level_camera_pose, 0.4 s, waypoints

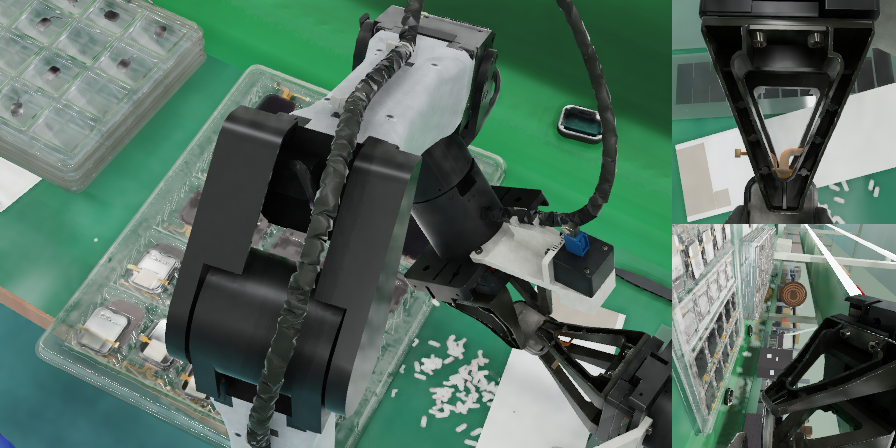R 162 743 435, -78 4 63, -8 -100 -4, 23. L 143 736 452, 51 80 -31, -62 9 -78, 33. Camera 864, 0 81 59, 100 0 0
R541686359422504563492400496023 L536684363551580469438509422033

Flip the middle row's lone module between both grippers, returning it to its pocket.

R541686359422504563492400496024 L530684367556580477450510414023
